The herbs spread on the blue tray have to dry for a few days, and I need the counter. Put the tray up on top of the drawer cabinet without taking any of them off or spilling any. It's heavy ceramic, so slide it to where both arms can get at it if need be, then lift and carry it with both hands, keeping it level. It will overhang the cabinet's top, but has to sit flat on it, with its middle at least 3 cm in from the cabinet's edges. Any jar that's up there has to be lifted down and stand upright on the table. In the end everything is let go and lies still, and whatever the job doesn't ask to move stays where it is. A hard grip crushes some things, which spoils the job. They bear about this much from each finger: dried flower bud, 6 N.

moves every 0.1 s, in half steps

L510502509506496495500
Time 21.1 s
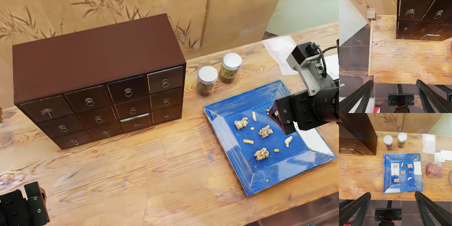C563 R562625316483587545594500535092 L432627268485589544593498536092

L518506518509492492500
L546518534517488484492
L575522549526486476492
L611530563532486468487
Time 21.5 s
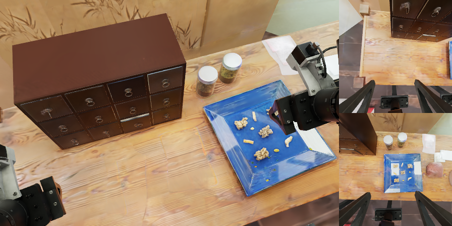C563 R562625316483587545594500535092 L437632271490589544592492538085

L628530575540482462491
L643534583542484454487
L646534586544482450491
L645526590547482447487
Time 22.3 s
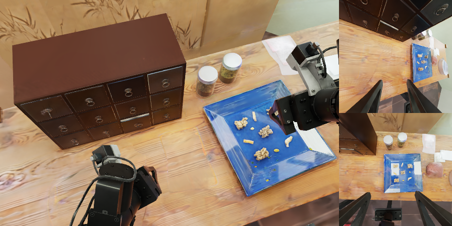C563 R562625316483587545594500535092 L489656290524572566576444533050

L648508595548484441491
L648514593544484442486
L650512587544486442490
L639514582541488445487
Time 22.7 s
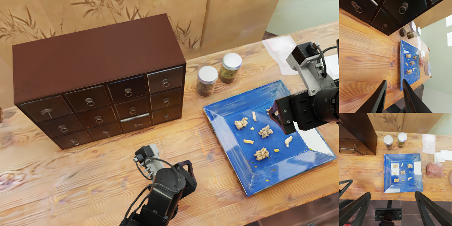C563 R562625316483587545594500535092 L512670300536558573562427528033

L628520575537490450492
L602530565530490463500
L583540557525492472500
L558536550518494480500
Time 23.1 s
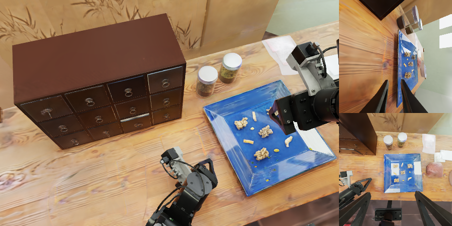C563 R562625316483587545594500535092 L527686306540551576554420526028

L546528549517496486500
L538506542516496488500
L532500534513498489500
L524488524511498491500
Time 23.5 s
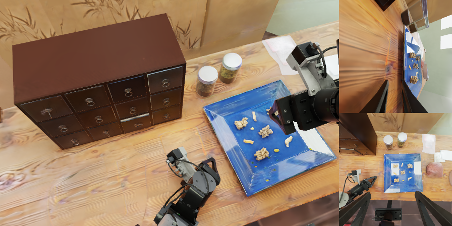C563 R562625316483587545594500535092 L530694309540550577552419526028

L519480520510498493500
L518474518510498493500
L516474515510498493500
L517478513510500495500
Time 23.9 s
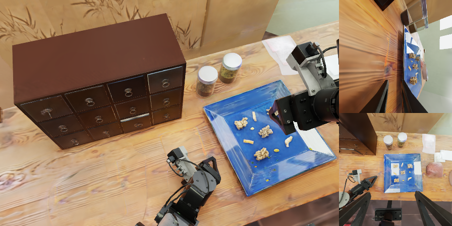C563 R562625316483587545594500535092 L531694310540549577552418525028

L515480513508500494500
L514482510507500496500
L508490507
L503496503
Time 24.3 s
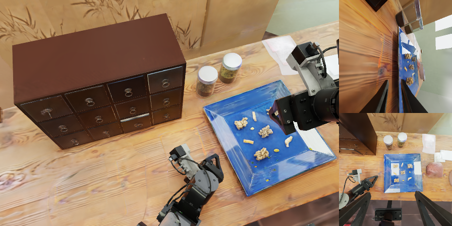C563 R562625316483587545594500535092 L532691312541545579550416522028

hold
hold
hold
L509508511
L521514523
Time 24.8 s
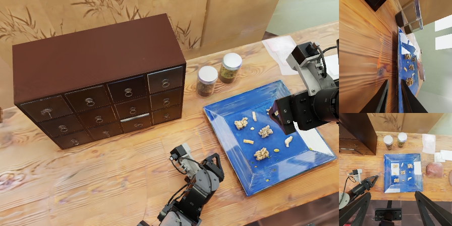C563 R562625316483587545594500535092 L533691313541545579550416522028

L530522532
L536524533
L535522531
L532520528
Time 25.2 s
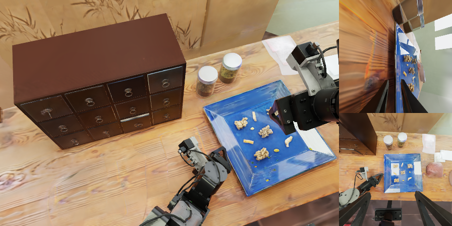C563 R562625316483587545594500535092 L540694319542543580549415520028

L528520527
L526524524493500504500
L522528519493500504500
L517524513493500504500
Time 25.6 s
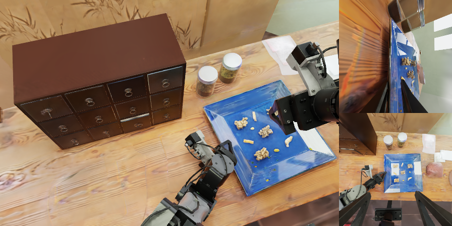C563 R562625316483587545594500535092 L544695324542542580548415520028

L511520505494502505500
L506518502494502505500
L505516497495502503491
L503516497495502503491
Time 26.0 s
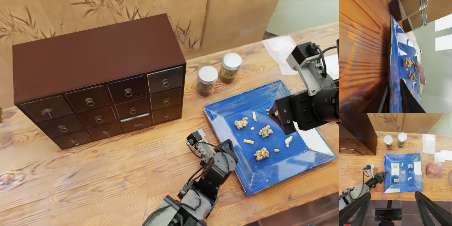C563 R562625316483587545594500535092 L545697326541543580549415521024

L503512497495502503495
L504506495
L504506495
L504506495
L504506495495502503480
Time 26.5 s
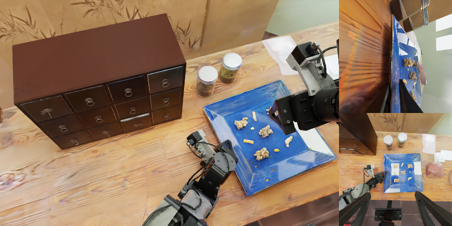C563 R562625316483587545594500535092 L545698326541544580549416522016

L504506495498502501480
L505500497498502499488
L505502497498504499488
L503502497498502501488
hold
hold
L503502497
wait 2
